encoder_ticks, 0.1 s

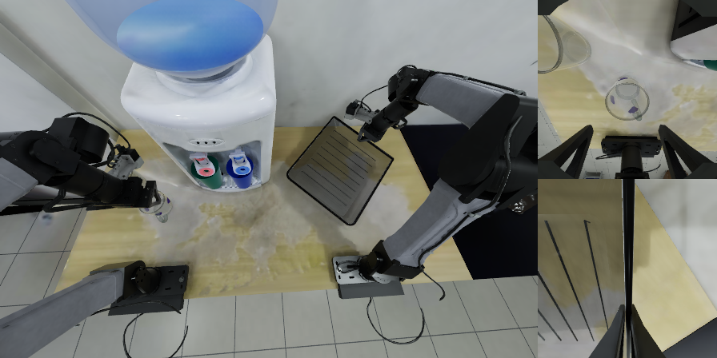R joints -13 119 97 -58 -5 -61, 431 -385 78, 17 7 -98, 75 -66 8, 8. L joints 4 72 55 -71 1 4, 199 326 120, 4 0 -100, 1 -100 0, 91. Camera 48 -3 563, 42 -5 -91, -5 -100 3
1905,3403,3152,1384,1987,1351,8,2091,2865,2675,1245,2057,2088,91

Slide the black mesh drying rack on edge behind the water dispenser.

1888,3341,3175,1371,1919,1376,0,2094,2794,2698,1211,2057,2097,92
